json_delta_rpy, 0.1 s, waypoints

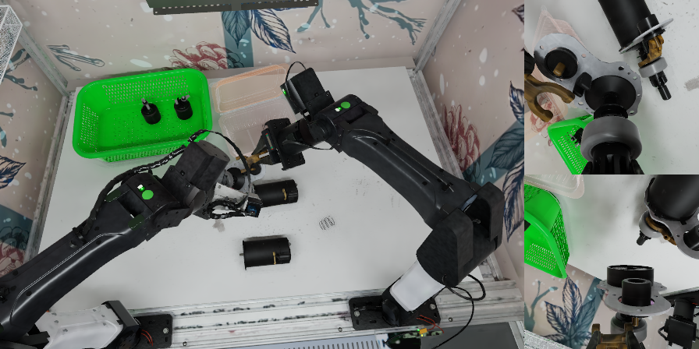R 318 -21 215, 10 67 -74, -89 -27 -37, 17. L 267 74 213, 55 -21 -81, -71 39 -59, 25. Camera -43 -7 847, 45 -3 -89, -8 -100 -1

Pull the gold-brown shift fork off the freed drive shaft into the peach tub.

{"right": {"position": {"x": 27.9, "y": -3.1, "z": -3.9}, "rotation": {"roll": -5.3, "pitch": -1.6, "yaw": 1.6}, "grip": 0.00}, "left": {"position": {"x": 1.1, "y": 3.2, "z": -0.1}, "rotation": {"roll": 0.5, "pitch": -0.3, "yaw": 0.9}, "grip": 0.00}}
